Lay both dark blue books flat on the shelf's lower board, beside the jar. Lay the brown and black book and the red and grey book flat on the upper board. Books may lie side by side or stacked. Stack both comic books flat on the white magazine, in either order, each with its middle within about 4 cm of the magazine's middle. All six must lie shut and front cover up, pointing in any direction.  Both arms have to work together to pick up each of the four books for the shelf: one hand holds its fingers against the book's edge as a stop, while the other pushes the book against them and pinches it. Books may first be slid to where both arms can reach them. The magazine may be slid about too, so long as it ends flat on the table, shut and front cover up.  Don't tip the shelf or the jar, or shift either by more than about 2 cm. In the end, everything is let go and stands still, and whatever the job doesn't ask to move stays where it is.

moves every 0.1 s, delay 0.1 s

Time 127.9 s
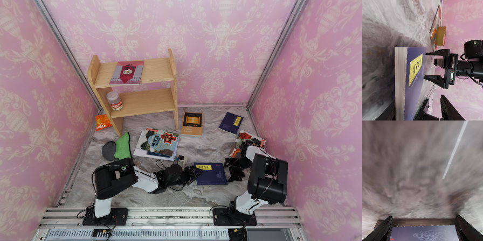C550 R562718334464593497507499400077 L525704331588537529536407509044

R490511493498497505500 L502489502502508499460
R490511493499497504500 L501492503502506501467
R490511493498497504500 L502488504502503499484
R490511493498497505500 L502488504502501498490
R490511493498497504500 L502490504502500498490
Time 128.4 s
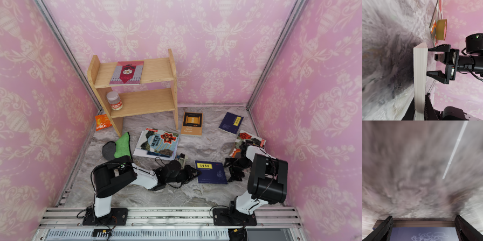C550 R562718334464593497507499400077 L525704331589538523538408507011

R490511493499497504500 L502490504502500498490
R490511493499497504500 L502490503
R490511493498497505500 L502490503
R490511493498497505500 L502490503
R490511493498497504500 L502490503
R490511493499497504500 L502490504
R490511493498497504500 L501491503
R490511493498497505500 L501491503
R490511493499497504500 L501491503
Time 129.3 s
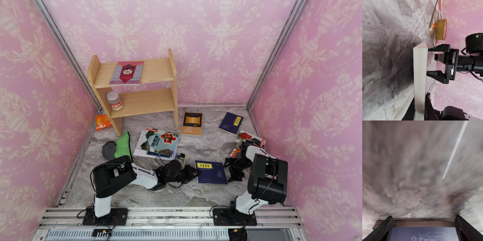C550 R562718334464593497507499400077 L525704331590538523538408506010

R490511493499497504500 L501491503
R490511493498497504500 L501492503
R490511493498497504500 L501492503
R490511493498497505500 L501492503
R490511493498497504500 L501492503
R490511493499497504500 L501492503
R490511493499497504500 L501492503
R490511493498497505500 L501492503
R490511493498497504500 L501493502
R490511493498497504500 L501494501
R490511493498497504500 L501494501
R490511493498497504500 L501494500
R490511493498498504500 L501494500
R490511493498498504500 L501494500
R490511493499497504500 L501494500
R490511493499497504500 L501494500
R490511493498498504500 L501495500
R490511493498497504500 L501495500
R490511493498497504500 L501495500
R490511493498498504500 L501495500
R496499492498496503500 L495490502500496499490
R502487490497495501500 L488485505499491500491
R508476493497495500500 L479463512500484498491
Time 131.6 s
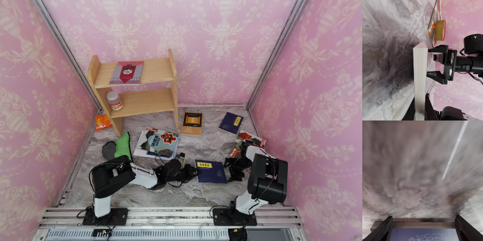C550 R562718333463593495509499400077 L525701332589538525537407506010

R514465498498495499500 L472448517501479496490
R519466517504493496500 L456445526502470495491
R519472528508491493500 L443450532502463495490
R520481542512487490500 L422464538501454497491
R523488552514486487500 L409472542500447500491
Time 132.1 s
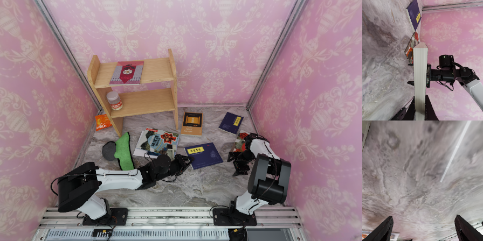C550 R569707342470595499516504401077 L509673341579525556523403511010

R526491566516482483500 L404466542500445498490
R530489578519479480500 L404455542502444496491
R533487588521478478500 L408454538502447495490
R535486592522477477500 L414454534502450495491
R534488593522478476500 L430464540501458496490
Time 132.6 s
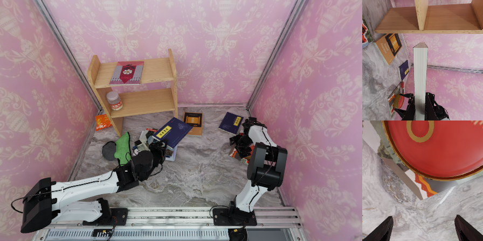C550 R580704370490599514541516410077 L476651356532515594504401515010

R533488593522479474500 L444475546500465498491
R531490594521480473500 L464487560499476500490
R530489596521480472500 L482495570499485502490
R530489598521482471500 L492509582497490504490
R529489597522483471500 L497516589495494505490
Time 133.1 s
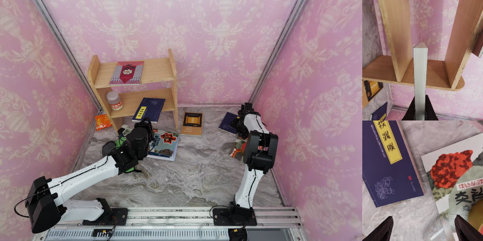C550 R590703403513593534566517427077 L457640381495512599495401512010

R528489596522484470500 L498516593495494504490
R526488596521485469500 L497515593495494503490
R523489593520487470500 L499510579498494501490
R520490589520488471500 L499508566500495499490
R515491573517491476500 L502528541497498501490
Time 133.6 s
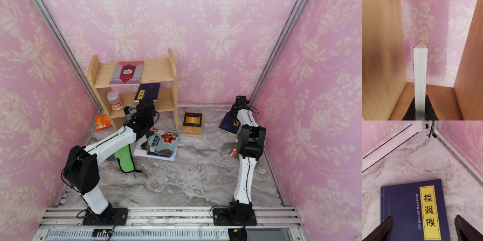C550 R599706436533577555582505443077 L454641416483514598494401513010

R511491560515493481500 L503547524494499503490
R508493543513496487500 L505556511491501504490
R505495533512497491500 L507555507490501504490
R502506518507498495500 L505546504487502507521
R500516510504499497500 L504538503484503509521
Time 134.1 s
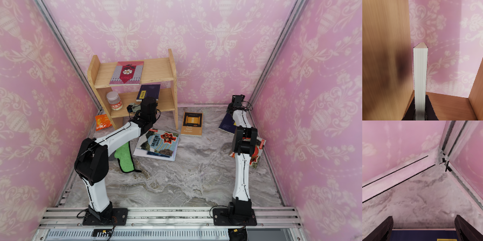C550 R602711450540567563586498448077 L454651421482519596497402519013

R499512507503499498500 L503533501481504513527
R498509506503499499500 L504531500480505516511
R498504507503499499500 L506535498477507520509
R499501507504499499500 L508543496474509523500
R498501508504499499500 L510543492475509522500
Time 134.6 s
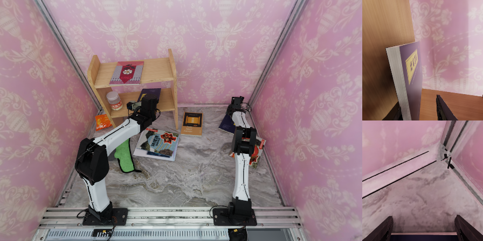C550 R602714449540567562585497448077 L455651421484531594511406533043

R498501508504499499500 L512542488477509519500
R498501508504499499500 L508536484485504512500
R498501508504499499500 L504527484492499506500
R499501508504499499500 L503529474492498505500
R499501506503499499500 L500531463491498506500
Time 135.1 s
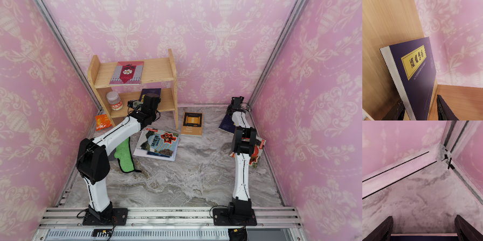C550 R602714450540566563586498448077 L456657417484541590523413544043

R499500505 L499510466494498504500
R499498504 L500490474497498502500
R499498504 L500492486498498502500
R499498503 L500503492497499502500
R501491504503499500500 L500518496494499504500
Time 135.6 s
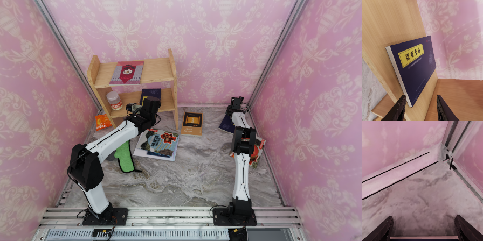C550 R602715450540566563586498448077 L456651409485540590522412542043

R504486505504500501500 L500528498493500505500
R503486505504500501500 L500528498493500505500
R503487505504500501500 L500527498493500505500
R503486505504500500500 L501527498493500505500
R503486505504500500500 L502527498493500505500
R503486505504500500500 L502527497493500505500
R503486505504500500500 L502527497493500505500
R503487505504500501500 L501527498493500505500
R503487505504500501500 L501528498493500505500
R503488504504500500500 L501527498493500505500
R502490503503499500500 L502527497493500505500
R501491503 L502527497493500505500
